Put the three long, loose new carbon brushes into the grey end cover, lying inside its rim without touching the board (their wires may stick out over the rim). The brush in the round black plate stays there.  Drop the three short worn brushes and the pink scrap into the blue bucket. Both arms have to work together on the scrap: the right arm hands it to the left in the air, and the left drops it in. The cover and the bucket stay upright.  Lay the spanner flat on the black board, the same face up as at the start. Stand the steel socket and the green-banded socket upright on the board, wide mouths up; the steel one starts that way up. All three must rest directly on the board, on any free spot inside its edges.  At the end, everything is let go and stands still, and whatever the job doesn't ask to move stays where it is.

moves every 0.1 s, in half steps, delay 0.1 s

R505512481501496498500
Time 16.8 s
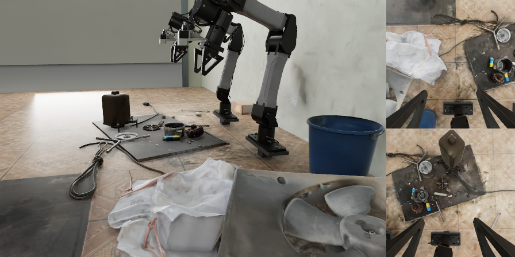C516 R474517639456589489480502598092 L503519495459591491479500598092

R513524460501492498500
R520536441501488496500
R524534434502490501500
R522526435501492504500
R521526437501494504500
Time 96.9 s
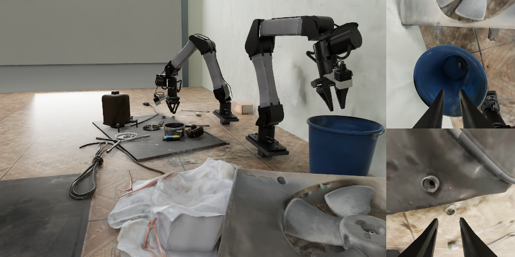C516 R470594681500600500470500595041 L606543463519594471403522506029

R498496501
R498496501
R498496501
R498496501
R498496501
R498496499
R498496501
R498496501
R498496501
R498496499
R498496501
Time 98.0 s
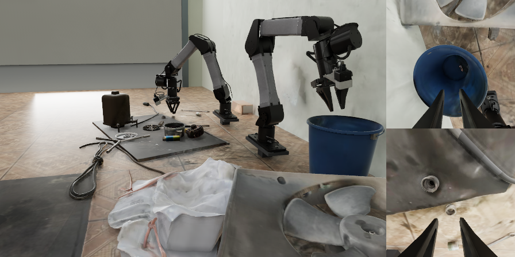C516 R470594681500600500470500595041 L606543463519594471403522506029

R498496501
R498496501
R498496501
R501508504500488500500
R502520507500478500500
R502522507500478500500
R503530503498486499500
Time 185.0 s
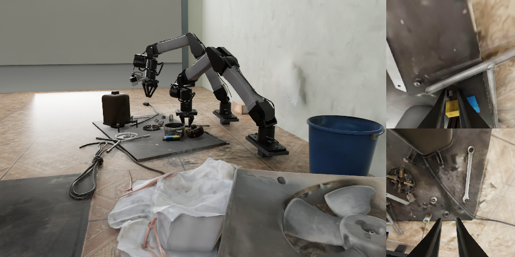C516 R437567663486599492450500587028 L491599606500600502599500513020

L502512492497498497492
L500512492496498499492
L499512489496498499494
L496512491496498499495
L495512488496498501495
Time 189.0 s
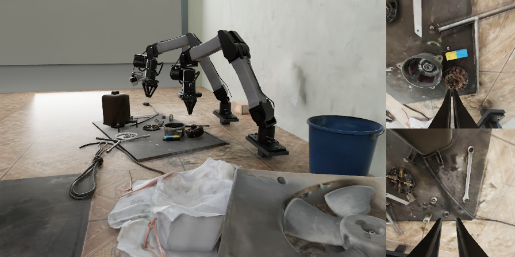C516 R437567663486599492450500587028 L495574588501600499596499528005

L501434419511472520500
L499434419511472522500
L499436419511474522500
L500440417509474521500
L502442418509474521500
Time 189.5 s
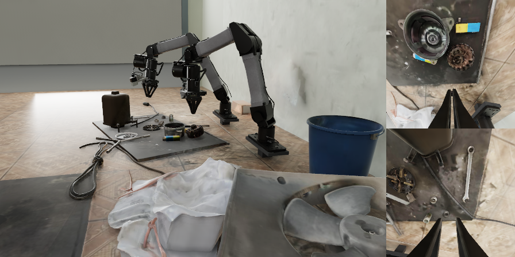C516 R437567663486599492450500587028 L499569570499600499590502544005

L502444416507474521500
L504446416507474521500
L504446416505474520500
L507448415505474520500
L507448413503476519500
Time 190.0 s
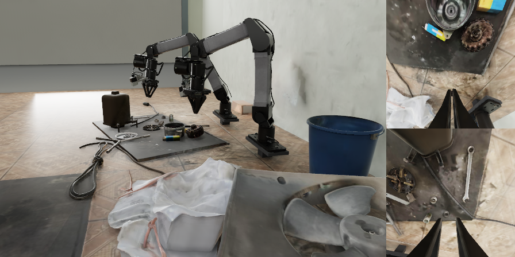C516 R437567663486599492450500587028 L501565550493600499579506560005

L512450412503476519500
L512452412502478517500
L514454412500480516500
L516456411500482516500
L522456411498484514500
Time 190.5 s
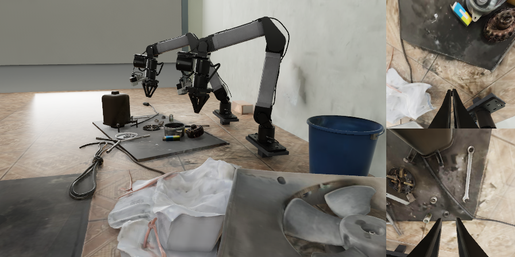C516 R437567663486599492450500587028 L502561534487599499566510574005

L524456411496484514500
L526456414496484514500
L530460415495484511500
L534460414495484509500
L535460416495484509500
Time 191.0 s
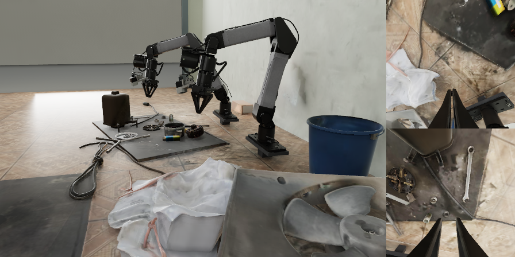C516 R437567663486599492450500587028 L504556514481598494550514586005

L537460417495484509500
L540456422493486511500
L542454424493486511500
L546452430493486511500
L548450430492484512500
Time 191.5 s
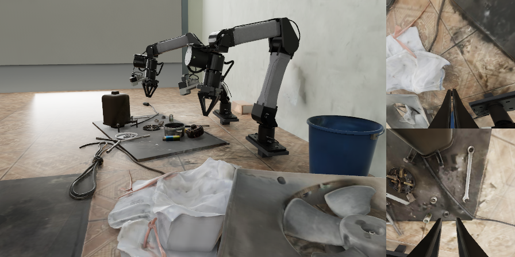C516 R437567663486599492450500587028 L509555496482598489535517592005

L551446435492484512500
L552444440491484512500
L555442444491484512500
L557440445489484511500
L560440448487484511500
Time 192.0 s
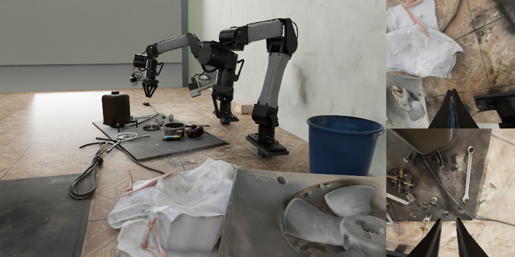C516 R437567663486599492450500587028 L520553479485597482515520597005

L563440451487486511500
L566442456487486509500
L569442459485486508500
L570442465485486508500
L572444470486486506500
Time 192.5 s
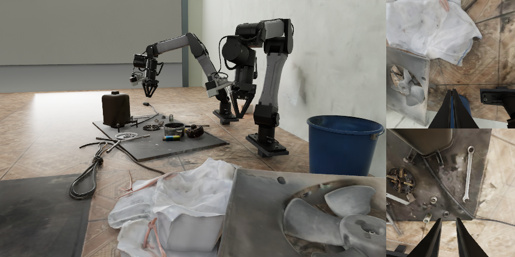C516 R437567663486599492450500587028 L535550466489596476498524597005

L574444473484486506500
L575446477484486504500
L575446483484486504500
L577448486485486502500
L579448491485486502500
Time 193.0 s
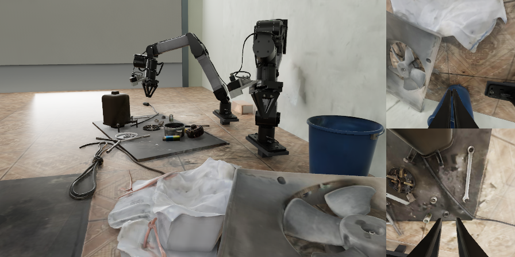C516 R437567663486599492450500587028 L552548459496596472481527594005

L580450497485486500500
L580452503485486500500
L577454507485486500500
L577456513486486498500
L576458517486488498500
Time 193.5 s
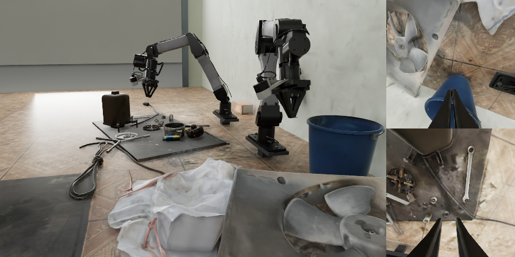C516 R437567663486599492450500587028 L569547456504596471467529590005

L575460521486488496500
L575462523488488497500
L573466522489488495500
L573466520489488495500
L566468516489490495500
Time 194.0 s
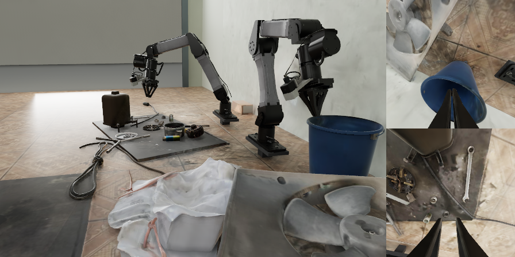C516 R437567663486599492450500587028 L590547460512595473451530582005

L556470513489492495500
L546470504489496495500
L526468497488502497500
L523464492486502496500
L522460487485502496500
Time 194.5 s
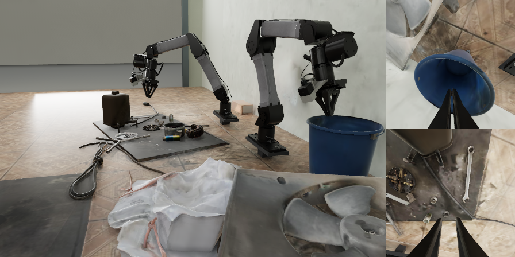C516 R437567663486599492450500587028 L601548464516596477444528578005

L526458488483500493500
L522460487483500493500
L520460487483502493500
L520460487483500493500
L522460487483500493500
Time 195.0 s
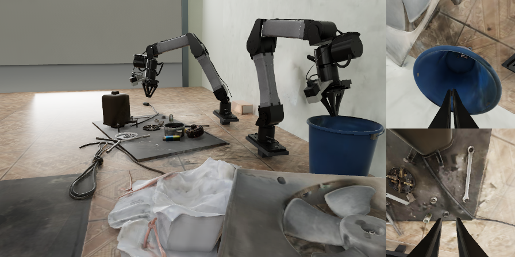C516 R437567663486599492450500587028 L605548465517596479441527576005

L521458485483500493500
L517458484483502493500
L511456482483504493500
L505458483483506493500
L504456485483506493500
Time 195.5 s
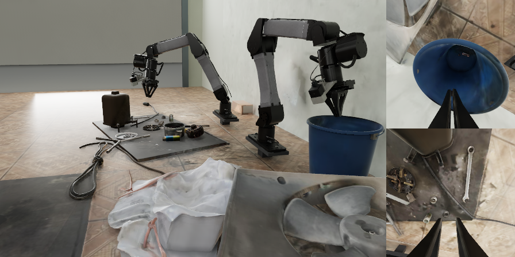C516 R437567663486599492450500587028 L608549466518596479440527575005

L504458485483504493500
L504458485483504493500
L504458485483504493500
L504458485483504493500
L502458484483504493500
L502458484483504493500
L501462488485504494500
L501466490486504496500
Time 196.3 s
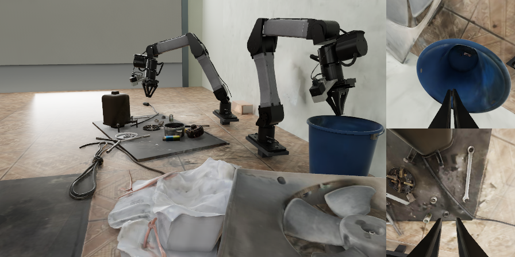C516 R437567663486599492450500587028 L608547465519596478440529575005

L500468492486504496500
L500468492486504496500
L498470491486504496500
L498468491486504496500
L498470491487504494500
L498468491487504494500
L498470491487504494500
L498470493487504494500
L498470493487504494500
L498470493487504494500
L498470493489504495500
L498470493488504497500
L498470493488504497522
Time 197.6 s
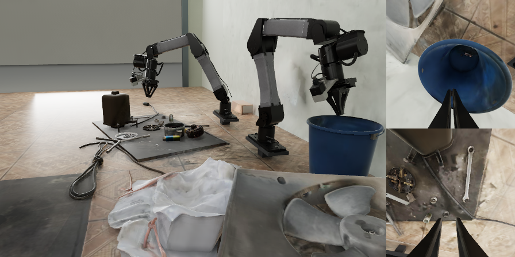C516 R437567663486599492450500587028 L608547464519595477440530575005

L498470493489504495522
L498470493489502495513
L498470493488502497500
L498470493488502497500
L498470493489504495500
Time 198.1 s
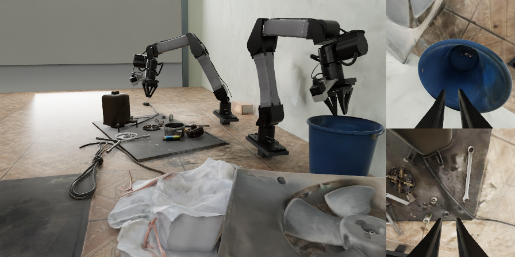C516 R437567663486599492450500587028 L608547464519595477441530575025

L474468489486510496500
L450468486486516498500
L426466482485520500500
L409468485486522505500
L403476492490520508500
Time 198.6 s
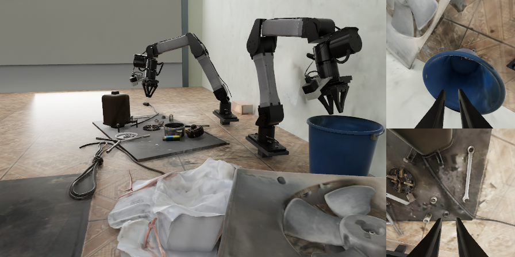C516 R437567663486599492450500587028 L602545461518594472448533579025

L401484498493520511500
L400488502495518511500
L401490506499518512500
L402490510499518512495
L403490513499516512495
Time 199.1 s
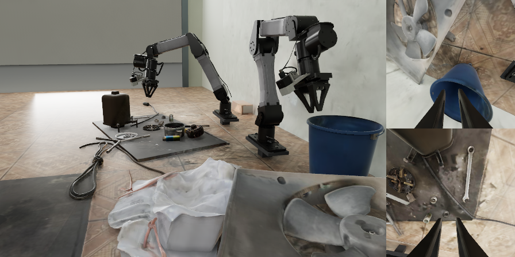C516 R437567663486599492450500587028 L584543456510594466462535586025

L405488515499516512494
L406488518499516512500
L410488525501516511500
L412488528501518511500
L412490532501518511500
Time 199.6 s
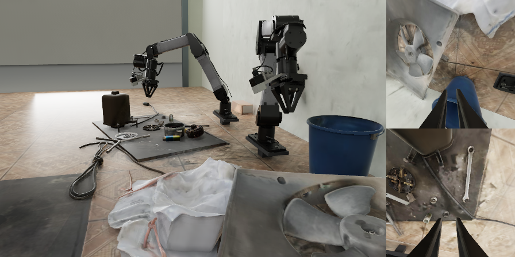C516 R437567663486599492450500587028 L564543455499594466475533591019

L414492534501518511500
L417494539504518509500
L419496544506518510500
L424500552506518508500
L425504554508518508500
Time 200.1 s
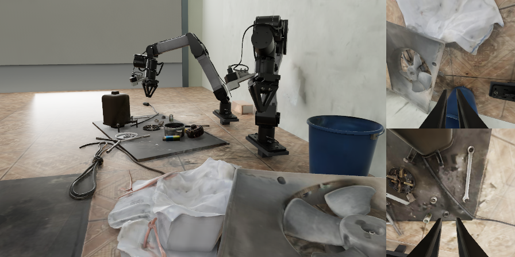C516 R437567663486599492450500587028 L546543459490594467490532594019

L430508560509518507500
L435512563511516505500
L436514567512516503500
L440514568512516503500
L443518571512518501500
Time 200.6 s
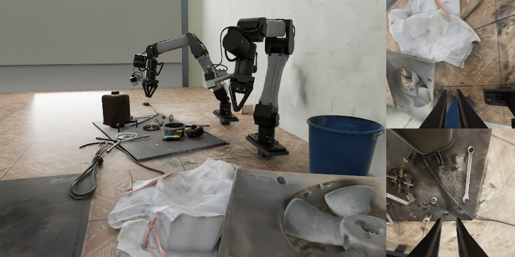C516 R437567663486599492450500587028 L529545469482595473506528596019

L449518571510518501500
L451516574510518501500
L453514574508518500500
L457514575508516500500
L460516576506516500500
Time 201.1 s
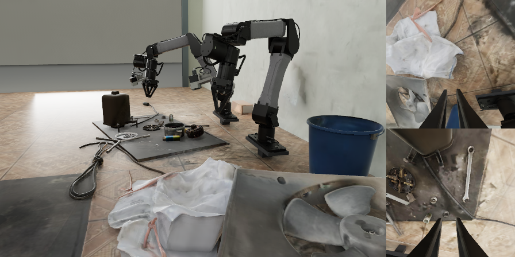C516 R437567663486599492450500587028 L517548483479596482524522595019

L467516576506516500500
L469514576504518499500
L472514577504516501500
L474514578502516501500
L479514577502516499500
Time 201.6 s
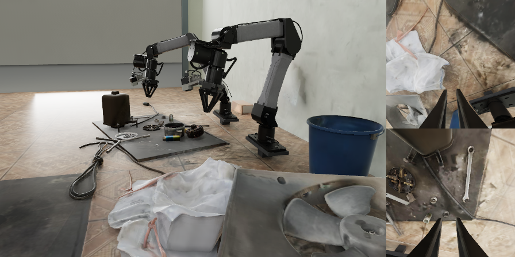C516 R437567663486599492450500587028 L510552500480597491541517590019

L481512576501516498500
L483512576501514498500
L485512577498514499500
L485514577498514499500
L486514575498514499500
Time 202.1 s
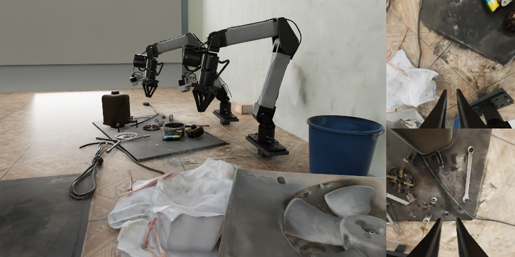C516 R437567663486599492450500587028 L505556518482598496556513582019

L486514575499514498500
L484512574500514500500
L481508576500516500500
L474502578501516504500
L471496581501516504500
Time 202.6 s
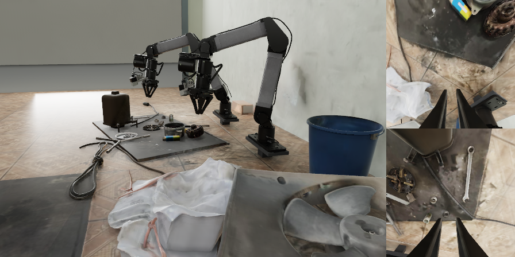C516 R437567663486599492450500587028 L504562534489599498569509572019

L467492582502516507500
L467492584502516507500
L469494583503516505500
L470496585501518504500
L472496586501518502500
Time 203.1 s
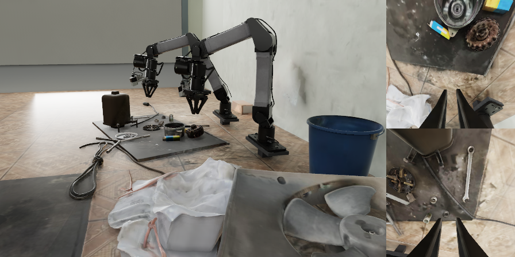C516 R437567663486599492450500587028 L500565551492600499579507561019

L474496586501520502500
L474496586503520503500
L476498587504520501500
L478498589504520499500
L479498590502522499500
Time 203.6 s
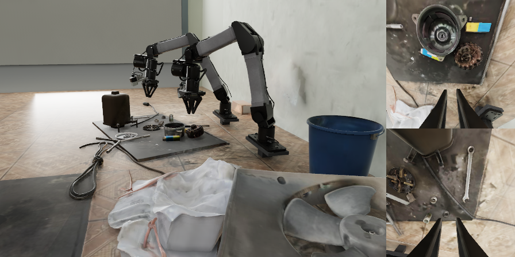C516 R437567663486599492450500587028 L495569568494600499587506549019

L485498591503524497500
L490500589502524494500
L495502586500526492500
L501510579497526489500
L507516572494526486500
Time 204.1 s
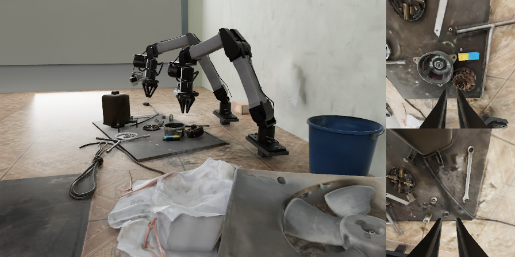C516 R437567663486599492450500587028 L489573587493600502593506537019

L511526565488524484500
L513534559484524483500
L518522532485518486500
L521526514483514487500
L522524502480510488500
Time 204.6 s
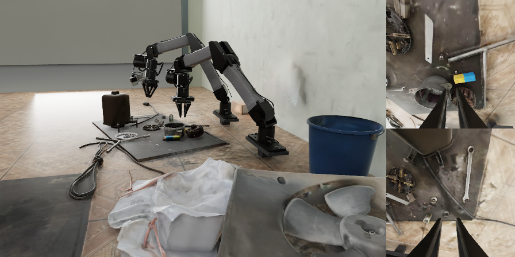C516 R437567663486599492450500587028 L486582602498600498597503524019

L513526506480510490500
L515518498481510493500
L520514489481508493500
L517508482481506493500
L512506485483504495500
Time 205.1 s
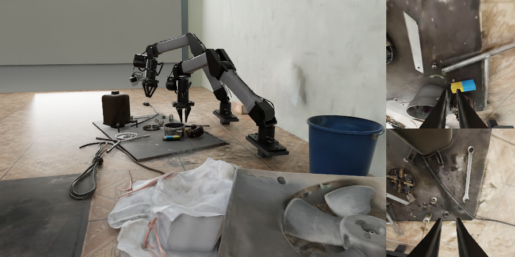C516 R437567663486599492450500587028 L487588605502600492598500521019

L514510485483504495500
L517510484483504493500
L516506486485504496500
L514504487485504496500
L514502485485504496500
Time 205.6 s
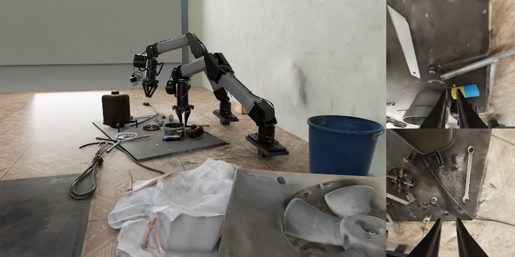C516 R437567663486599492450500587028 L487593605503599487598500520019

L514498485486504496500
L517494484487502494500
L517488484489502495500
L516488486489502495500
L517488484489502495500
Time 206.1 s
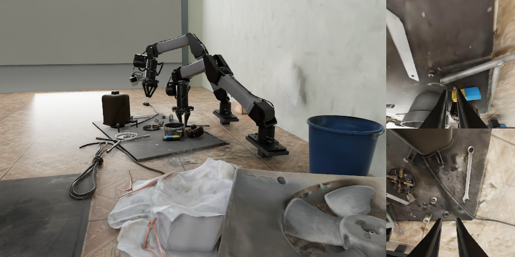C516 R437567663486599492450500587028 L487594605503599485598500520019

L516488486488502497500
L517488484488502497500
L516490486490502497500
L516490486491502495500
L515490483491502495500
L515490483491502495500
L514490485491502495500
L515490483491502495500
L515496481491502495500
L516500480491500495500
L515504477491500493500
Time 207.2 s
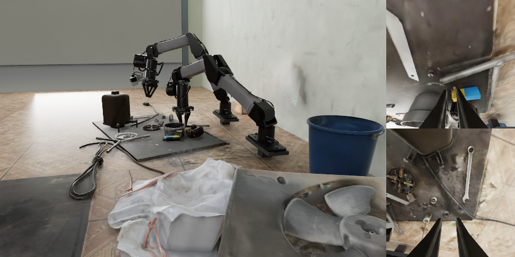C516 R437567663486599492450500587028 L487594605503599485598500520019

L512506478493500496500
L509506482
L509506484497500497500
L503496490
L500488494
